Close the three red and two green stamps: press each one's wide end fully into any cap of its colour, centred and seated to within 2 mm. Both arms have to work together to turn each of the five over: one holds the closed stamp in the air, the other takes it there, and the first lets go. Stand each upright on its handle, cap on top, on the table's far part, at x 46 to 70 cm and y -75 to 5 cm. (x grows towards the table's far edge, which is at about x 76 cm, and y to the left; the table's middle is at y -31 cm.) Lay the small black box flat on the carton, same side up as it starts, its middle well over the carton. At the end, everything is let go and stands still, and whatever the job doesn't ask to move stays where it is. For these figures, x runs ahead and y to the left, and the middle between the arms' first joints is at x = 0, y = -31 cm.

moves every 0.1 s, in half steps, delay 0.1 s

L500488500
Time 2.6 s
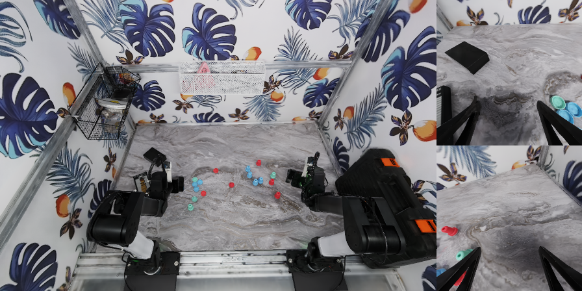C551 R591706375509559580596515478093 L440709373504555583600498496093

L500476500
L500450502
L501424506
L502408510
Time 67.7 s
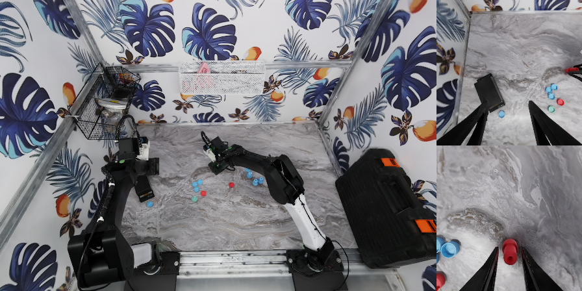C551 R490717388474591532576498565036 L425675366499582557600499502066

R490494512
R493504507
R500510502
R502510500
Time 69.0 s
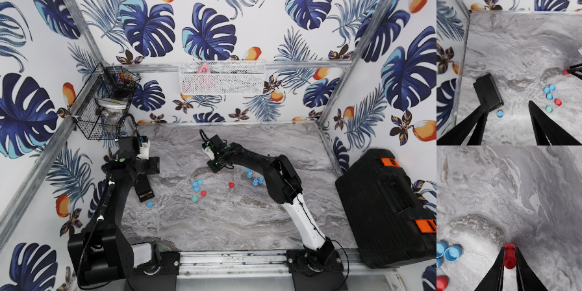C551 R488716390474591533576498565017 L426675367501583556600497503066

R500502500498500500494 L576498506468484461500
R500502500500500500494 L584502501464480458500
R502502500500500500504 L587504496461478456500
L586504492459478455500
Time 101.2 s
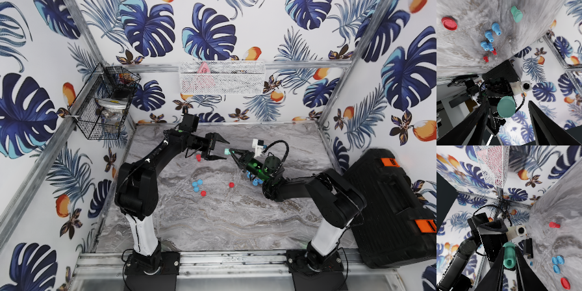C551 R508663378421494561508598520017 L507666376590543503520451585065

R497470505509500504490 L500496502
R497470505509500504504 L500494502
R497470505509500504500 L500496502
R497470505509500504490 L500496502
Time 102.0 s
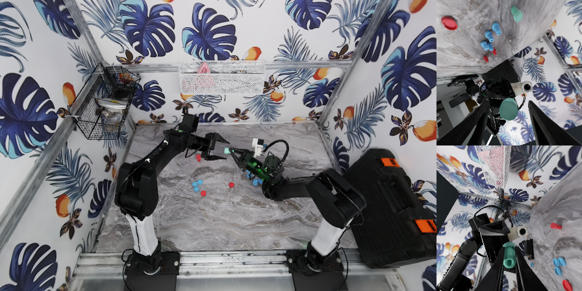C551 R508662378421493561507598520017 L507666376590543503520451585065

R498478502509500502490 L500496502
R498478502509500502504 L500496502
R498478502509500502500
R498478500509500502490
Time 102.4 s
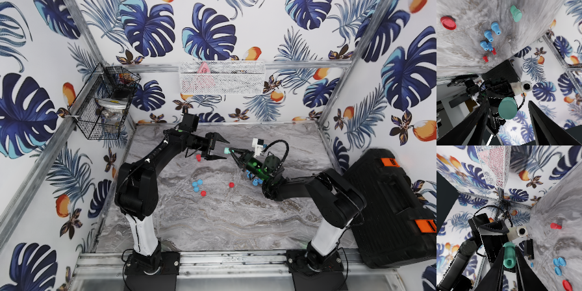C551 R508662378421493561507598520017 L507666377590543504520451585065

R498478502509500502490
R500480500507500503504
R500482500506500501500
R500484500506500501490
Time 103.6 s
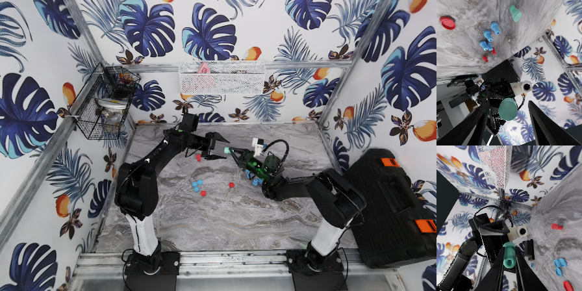C551 R508661378421493561507598521017 L507665377590543504520450584065

R500484500506498501490 L501502504
R500484500506500501504 L500506502
R500486500506500501500 L500508500
R500488500506500501490 L500512500
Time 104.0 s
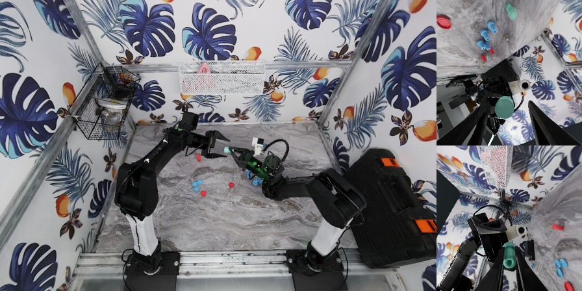C551 R508661379421492561507598521017 L507664377590542505520449583065

R500488500 L500512500
R500488500504498501504 L500512500
R500490500 L500512500
R500492498504500499490 L500514498
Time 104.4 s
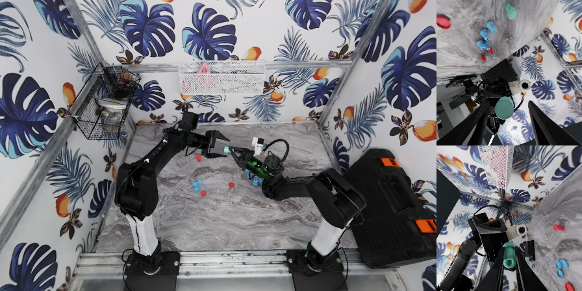C551 R508660379421492561506597522017 L507663378590542505520448583065

R502492498 L500514498
R502492498504500499504 L500514498
R500492498 L500514498
R500492498504498499490 L500514498
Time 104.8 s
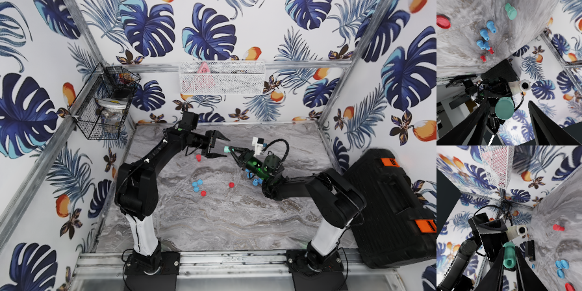C551 R508660379421492561506597522017 L507663378590542505520448583065

R502492500 L500514498
R500492498504498499504 L500514498
R500492498 L500512500
R502492500504500499490 L500512500
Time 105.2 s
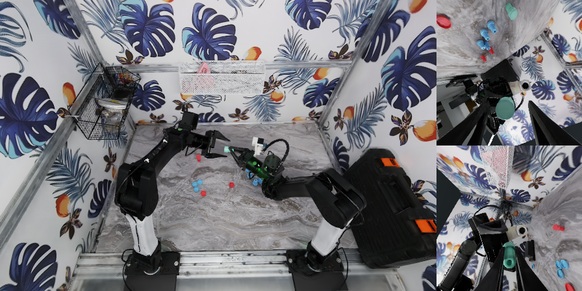C551 R508660379421492561506597522017 L507663377590543505520449584065

R502492500 L500512500
R502492498504500499504 L500512500
R500492498 L500512500
R502492498504498499490 L500512500
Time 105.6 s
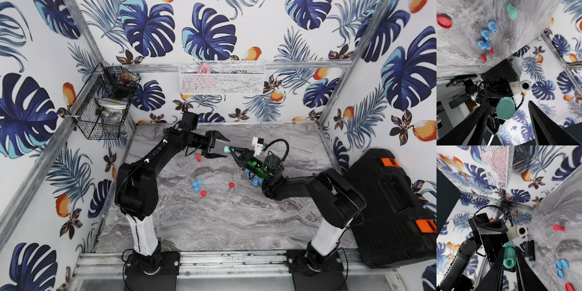C551 R508660379421492561506597522017 L507664377590543504520449584065

R502492498 L500512500
R500492498504498499504 L500512500
R502492500 L500512500
R502492500 L500510500
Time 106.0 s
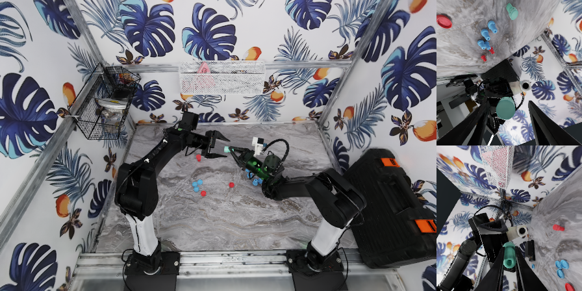C551 R508660379421492561507597522017 L507664377590543504520449584065

R502492500504500499490 L500510500
R502492500 L500510500
R502492500504500499504 L500510502
R502494498 L500512502
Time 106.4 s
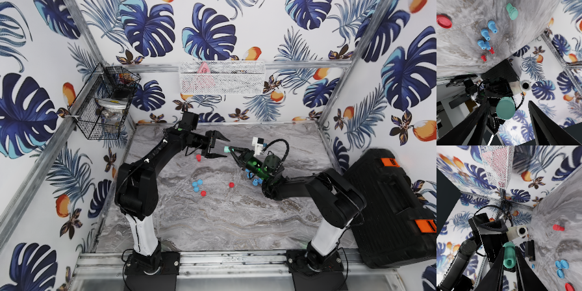C551 R508660379421492561507597522017 L507664377590543504520449584065

R502492498504498499490 L500510502
R500492498 L500510502
R500492498504498499504 L500508502
R502492500 L500508502
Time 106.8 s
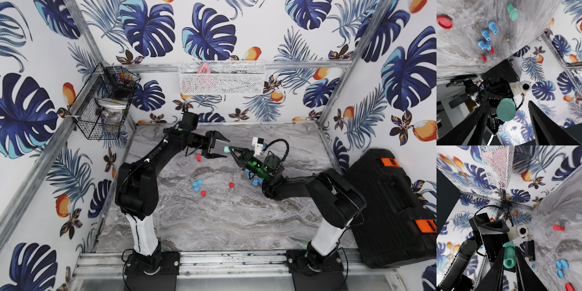C551 R508660379421492561507597522017 L507664377590543504520450584065

R502492500 L500508502
R502492500504500499490 L500506500
R502492500 L500506500
R502492500504500499504 L500506500
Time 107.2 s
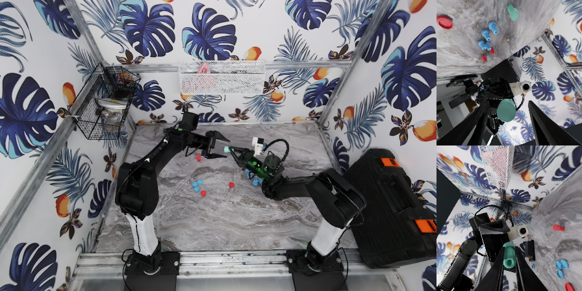C551 R508660379421492561507597522017 L507664377590543504520450584065

R500492498 L500506500
R500492498504498499490 L500506500
R500492498 L500506500
R500492498502498502504 L500506500
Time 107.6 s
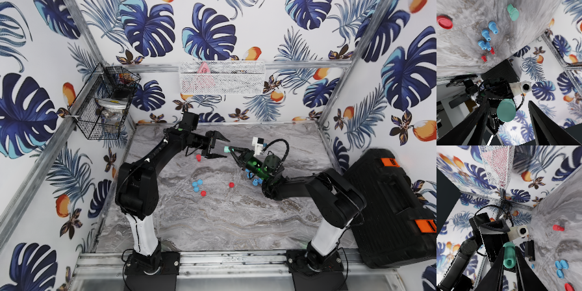C551 R508660379421492561507597522017 L507664377590543504520450584065

R502492500 L500506500
R502492500 L500504500
R502492500502500502490
R502492500
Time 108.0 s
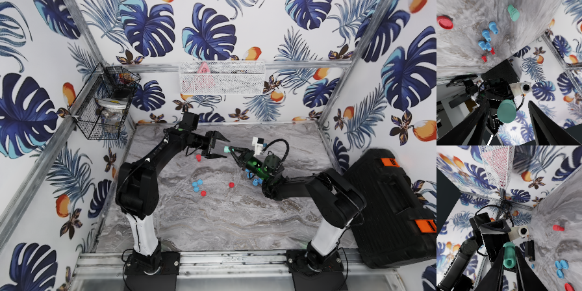C551 R508660379421492561507597522017 L507665378590543504520450584065

R502494500502500502504
R500492498
R500492498502498502490
R500494498
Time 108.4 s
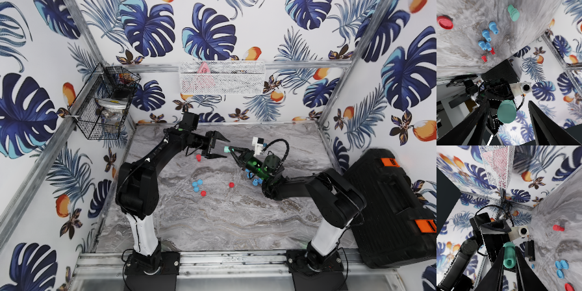C551 R508660379421491561507597522017 L507665378590543504520450584065

R500494498502498500504
R502494498
R502494500502500500490
R502494500
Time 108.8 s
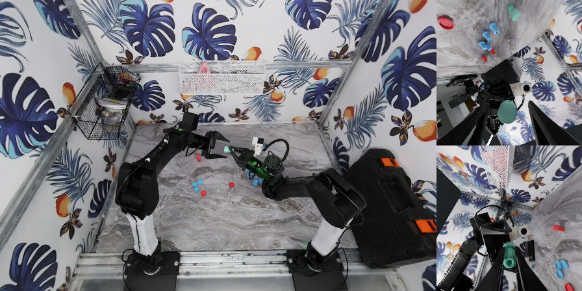C551 R508660379421491561507597522017 L507665377590543504520450584065

R502494500502500500504
R500494498
R502494498502498500490
R502494498502498500505 L498504500500500500478
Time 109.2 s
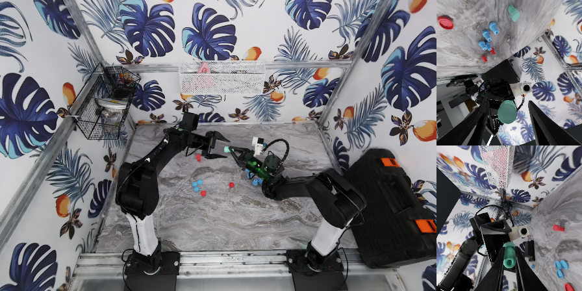C551 R508660379421491561507597522017 L507665377590543504520450584065

R500494498 L498508500500498500478
R502494500 L498506500500500500463
R502494500 L498500502502500498475
R502494500 L499492504504500497487
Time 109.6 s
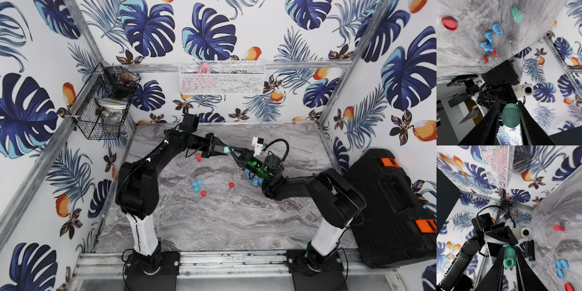C551 R508660378421492560507597522017 L507667377590543503520452585029

R502492502 L500494502502500500494
R502492502 L500494502502500500494
R502492502 L500494502502500500494
R502492500 L500494502502500500504
R502492500 L500494502
R502492500 L500494502
R502492500 L500494502
R502492500502500502524 L500494502
R500492500502500502524 L500494502
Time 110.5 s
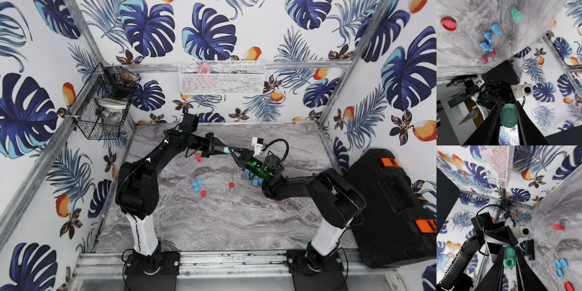C551 R508660378420492560507597522017 L507667377590543504520451585025

R500492500502500502515 L500496502
R502492500 L500494502
R502494500 L500496502
R502494500 L500494502
R508494497 L496496503
R516494497 L491496504
R533498492501500494500 L479498508509504502500
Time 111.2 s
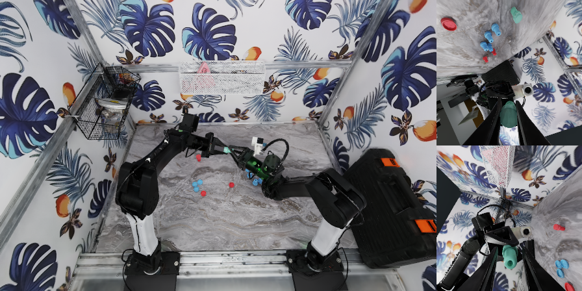C551 R508660378420492560507597523040 L507667377590543504520452585025

R548502487499498486500 L470500512515510505500
R560514481497496470500 L461506517525518512500
R559530479492494457500 L455518521532524517500
R555556478488490447500 L458528516535528522500
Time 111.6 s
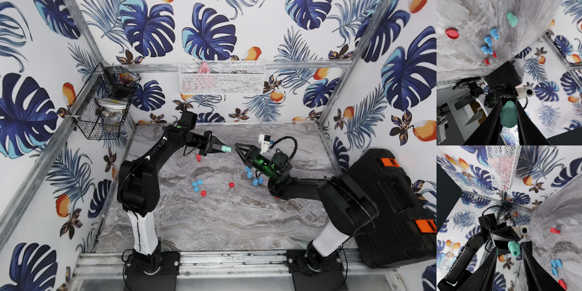C551 R515656378421494561512596526040 L504666380589546502526446580025

R551578476483490442500 L459538512537530526500
R547596477479488439500 L462544513538532528500
R547596477479488439500 L462548515540532529500
R547586479481488439500 L463550519540532531500
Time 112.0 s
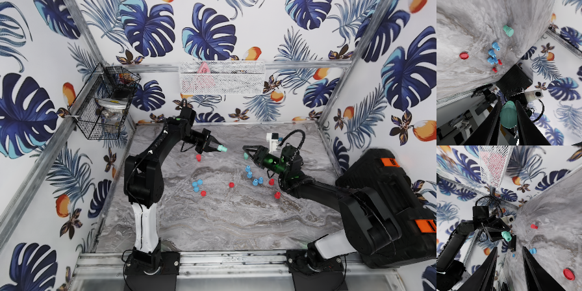C551 R524661377421515560535590524040 L500669383584553499542436564025

R549578479483488440500 L463550519540530531500
R548578475483488442500 L465548521540530531500
R552580472483488442500 L466548523540530531500
R554580472483488442500 L466550527542532531500
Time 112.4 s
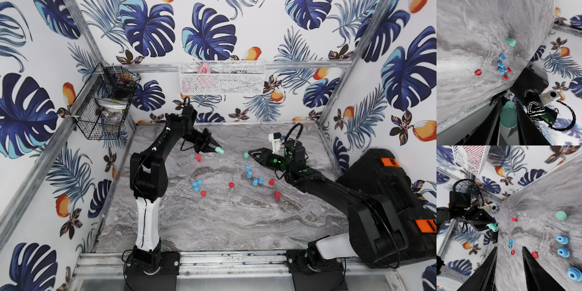C551 R531669376427539557558578522040 L497675386577564497558431544025

R556576473485490442500 L467550529543532533500
R558572475486492444500 L469550528543532533500
R561574477485494442500 L471548528543532533500
R563574476485494442500 L473548529542532531500
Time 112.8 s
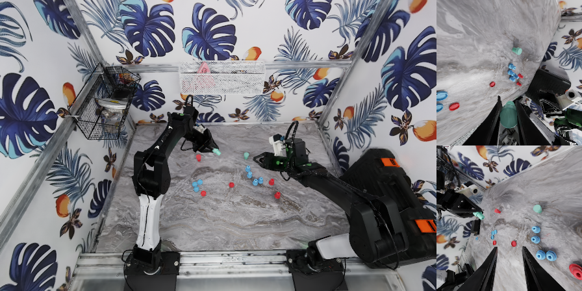C551 R538678374438558552576561523040 L494682390568573500571433521025

R565574478485494442500 L474546533544532530500
R567578477483496442500 L476546537546534530500
R567580477483496440500 L479546539546534530500
R565578480483496440500 L478550537547534532500
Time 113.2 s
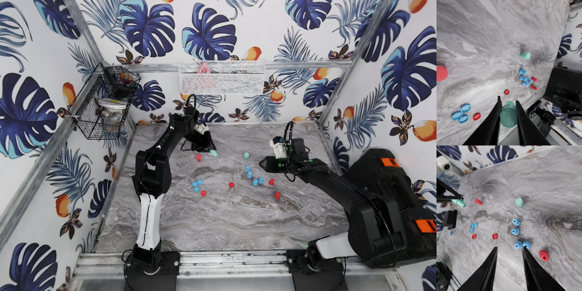C551 R545686373454574549589540524040 L491687394560580505580440498025

R565574480483496442500 L478554535545534532500
R561574481484496444500 L478556535545534532500
R557574479486496444500 L479550539547534532500
R541568482487496454500 L479548540547534532500
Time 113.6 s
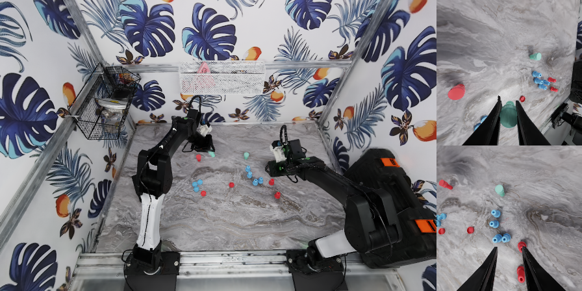C551 R554695372474585545596516524040 L489693398551585512585453474025

R529560482487498464500 L481544540549534532500
R521560482489500476500 L481538540550534529500
R515562483489500486500 L483536538550534529500
R511562482490500492500 L485526539552532529500
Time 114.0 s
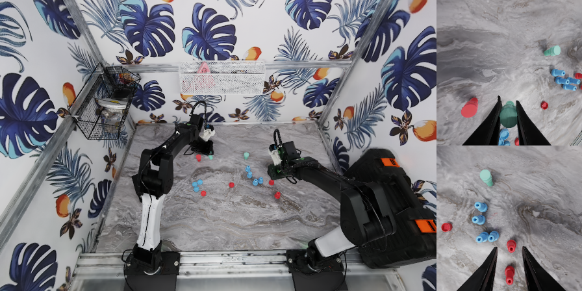C551 R558702372487589544597501526040 L487703401542589519583470454025

R507558482491500494500 L487516541554532527500
R505542485493502495500 L493502538549526522500
R503530485493502497500 L494488534544520516500
R503526485493502497500 L496478533536512510500
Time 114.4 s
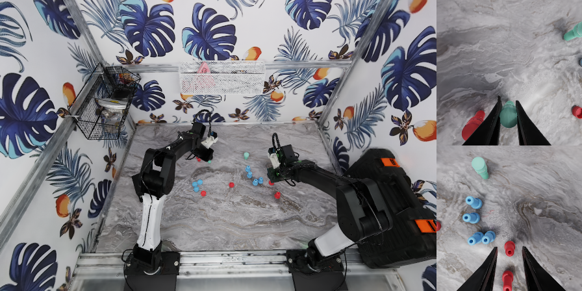C551 R558706372489590543597499526040 L486713402536590526578487438025

R505526481491502498500 L495478529530506507500
R504528479489502498500 L496478525523504504500
R504528477489502496500 L496482521519502503500
R504528477489502496500 L495484515515500503500
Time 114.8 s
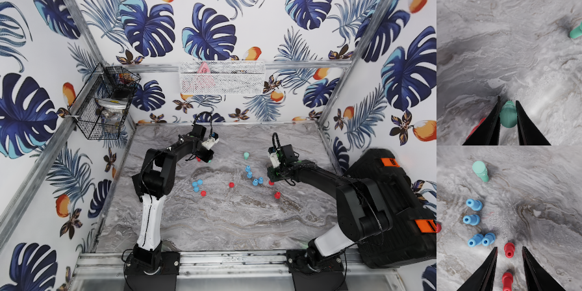C551 R558706373489589544597499526040 L486714404535588532575493434025

R504528477489502498500 L494490511513500504500
R506528477489502498500 L494496509511500504500
R506528477489502498500 L493502507509500504500
R506528477489502498500 L493502505507500505500
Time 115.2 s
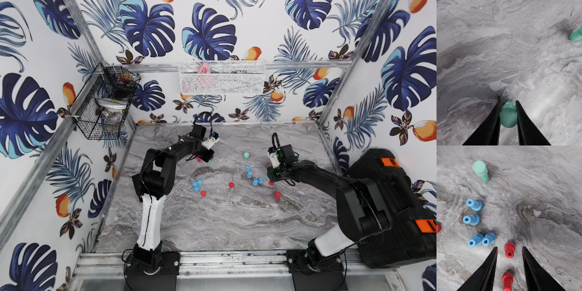C551 R558706373489589544597499526040 L486714406536587534575495434025

R504528479489502498500 L492500503507500505500
R504528479489502498500 L492500501505500505500
R504526479489502498500 L492500501505500505500
R504526479489502498500 L492500501505500505500
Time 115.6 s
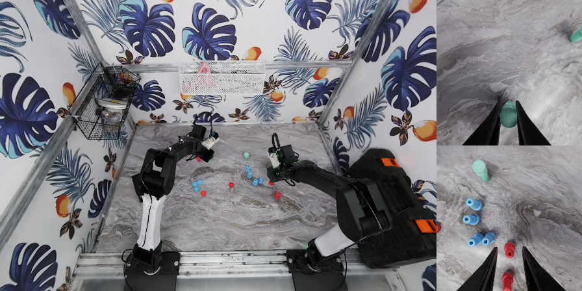C551 R558706373489589544597499526040 L487714406536587535575495434025

R506526479489502498500 L492502501505500505500
R506528479489502498500 L492502501505500505500
R504528479489502498500 L492500501505500505500
R504528479489502498500 L492500501505500505500
R506528479489502498500 L490502502505500505500
R506528479489502498500 L492500501505500505500
R506528479489502498500 L492502501505500505500
R506528477489502498500 L492502501505500505500
R506528477489502498500 L490500502505500505500
R505524481489502498500 L492500501505500505500
R503518485491502498500 L492502501505500505500
R503518485491502498500 L492502501505500505500
